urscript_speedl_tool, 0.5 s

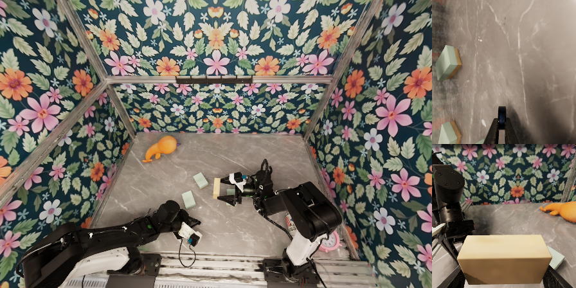R 1 698 364, -100 5 8, 8 2 100, 75. L -115 816 266, 67 69 28, -41 65 -64, 7. Camera 853, -2 74 67, 100 3 0

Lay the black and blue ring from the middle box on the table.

speedl(in_tool([0.000, 0.000, 0.000, 0.00, 0.00, 0.00]), a=5) # right
rq_move(56) # right
speedl(in_tool([-0.004, 0.012, 0.021, 0.00, 0.00, 0.00]), a=5) # left
rq_move(250) # left
